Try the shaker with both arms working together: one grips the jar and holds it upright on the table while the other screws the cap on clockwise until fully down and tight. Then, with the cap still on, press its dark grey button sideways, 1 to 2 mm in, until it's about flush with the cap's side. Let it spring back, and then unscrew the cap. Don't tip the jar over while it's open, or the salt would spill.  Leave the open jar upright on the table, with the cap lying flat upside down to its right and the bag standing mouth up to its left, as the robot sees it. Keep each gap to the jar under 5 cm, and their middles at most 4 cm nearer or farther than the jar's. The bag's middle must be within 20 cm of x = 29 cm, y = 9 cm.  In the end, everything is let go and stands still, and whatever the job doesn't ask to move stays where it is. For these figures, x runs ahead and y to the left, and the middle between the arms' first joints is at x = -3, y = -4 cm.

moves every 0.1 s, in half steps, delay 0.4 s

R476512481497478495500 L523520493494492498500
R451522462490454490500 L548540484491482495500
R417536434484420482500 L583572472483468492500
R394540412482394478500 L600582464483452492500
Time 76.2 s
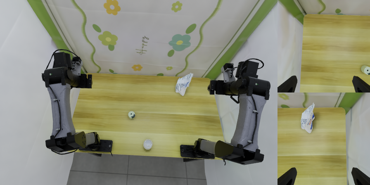C562 R605663341501588547600502492092 L423665352496590544600503504092

R383546393483378474500 L607588462483438492500
R384550389484372472500 L604592465483428492500
R389550389487370472500 L604594468482422491500
R396552393488370470500 L606600472479420491500
R402556392488374467500 L611606473479418491500
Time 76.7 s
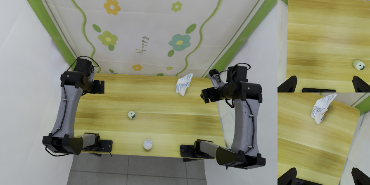C562 R593668336494591540595493530092 L440678346496595531600501510092

R406558390490378461500 L613608469479420491500
R411560390493384454500 L616604466479424491500
R419560396497392449500 L618602466477426487500
R426562409506400441500 L602584468480438487500
R429564422515406433500 L580566469481448488500
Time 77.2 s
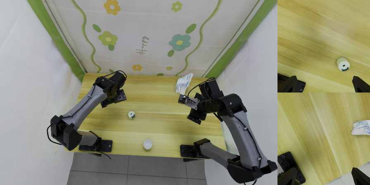C562 R569677322481595526543484589092 L462697338492599513592502539092

R430566430532408434500 L547536479489464491500
R429560439546408442500 L522518485491476495500
R427550448557406456500 L507510485493486499500
R425546453562402463500 L498508483492492501500
R417546457565398462500 L496508482490496503500
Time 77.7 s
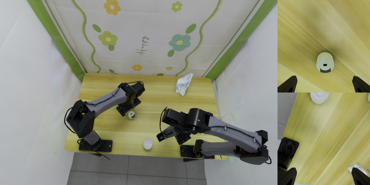C562 R540690297498599514450487586092 L485716333495600499571504570092

R412546456567396464500 L495508481492498504500
R421536468558410469500 L495508483492498504500
R430520476549424477500 L493506487493500505500
R454498494534452486500 L493504489493500505500
R473486505525472491500 L492502491496500505500
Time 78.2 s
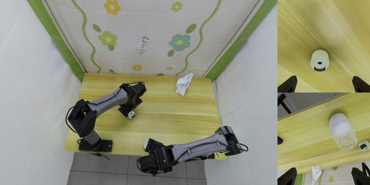C562 R522702280505590543408488536092 L487717333498600499566502575092

R487480510517486495500 L493500492
R494480511514492496500 L494498495
R498484509512494494500 L495500496
R498484509512494494500
R504488508511496493500
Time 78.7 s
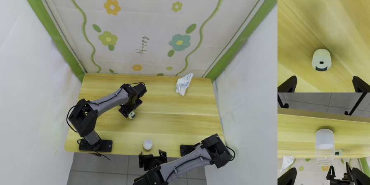C562 R510710271493578562400498492092 L487718332497600496566505575092

R509492507509496492500
R512496507506498492500
R510496503503500492500
R508498503
R504500501
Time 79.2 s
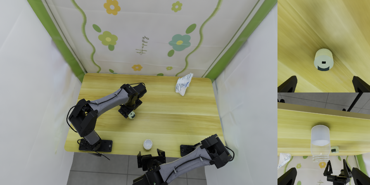C562 R508708272491575565401497489092 L487718331496600495566506575092

hold
hold
hold
hold
R499518517515502504500 L502518497
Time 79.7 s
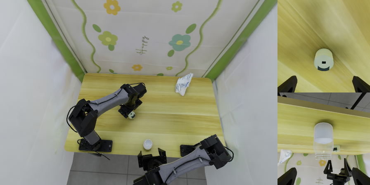C562 R510708272493574567401501488092 L487718331496600495566506575092

R496534535529502505500 L505538494
R494548549541502507500 L507552495
R491556557543502511500 L516556505504500495500
R485548552536502516500 L522552515506500492500
R481540546531502519500 L525546517507500491500
R483524535521504519500 L524528519507500491500
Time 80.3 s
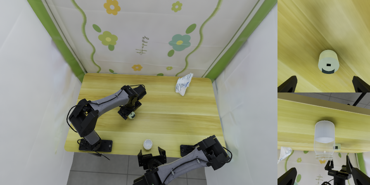C562 R510709274493571571401502488092 L485720329494600493566509575092

R489514524512504517500 L524514519507500491500
R495508516504502514500 L521506519507498491500
R499506514503502510500 L516504515506498492500
R502506514503504510500 L514504514505500494500
R500504513501504508500 L513502513505500494500
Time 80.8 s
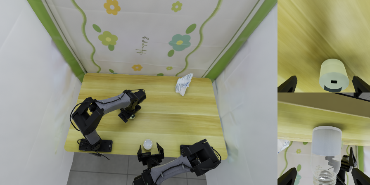C562 R509718281493553584401505488092 L485730328492599492566511575092

R501504511502504507500 L511502511504500495500
R499502507 L507502508
L503502505
hold
hold
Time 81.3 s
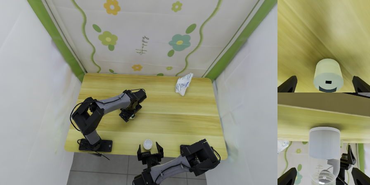C562 R509719282491551586401502489092 L487730329495600494566507575092

hold
hold
R501498498498500499460 L500498500500500500460
R501498498498500499460 L500498500500500500460
R501498498498500499462 L500498500500500500462
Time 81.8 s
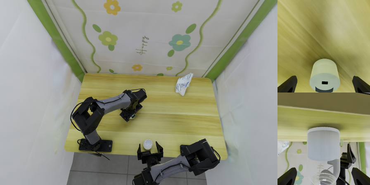C562 R508719283491550586401499489092 L488730330496600495566506575092

R501498498498500499481 L500498500500500500481
R501498498498500499484 L500498500500500500490
R501498498498500499484 L500498500500500500490
R503498500498500499484 L500498500500500500490
R501498498
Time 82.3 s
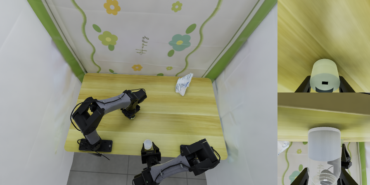C562 R508719283491550586401499490050 L488730330496600495566506575045

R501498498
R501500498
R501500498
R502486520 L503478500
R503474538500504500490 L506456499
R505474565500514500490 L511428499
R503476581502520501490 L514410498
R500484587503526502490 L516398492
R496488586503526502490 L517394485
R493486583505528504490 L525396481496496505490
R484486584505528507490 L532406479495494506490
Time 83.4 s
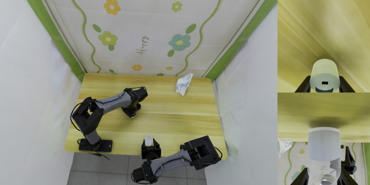C562 R509717288495552585400500494050 L489727331497600496566505575045

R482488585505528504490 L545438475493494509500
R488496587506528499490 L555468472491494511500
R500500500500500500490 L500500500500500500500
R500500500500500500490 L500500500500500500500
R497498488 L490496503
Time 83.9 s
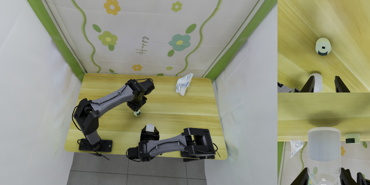C562 R512715307515553584402499517050 L498706333501600499566500575034

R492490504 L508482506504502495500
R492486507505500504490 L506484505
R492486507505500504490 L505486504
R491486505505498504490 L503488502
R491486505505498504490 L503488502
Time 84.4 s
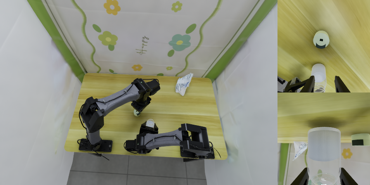C562 R513717314523555581404500527050 L503705331499600496566503575034

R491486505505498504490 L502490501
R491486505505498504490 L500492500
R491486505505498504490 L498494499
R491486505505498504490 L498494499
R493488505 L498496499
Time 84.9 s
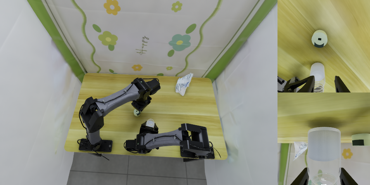C562 R513717314523555580404500527050 L504704332500600497566502575034

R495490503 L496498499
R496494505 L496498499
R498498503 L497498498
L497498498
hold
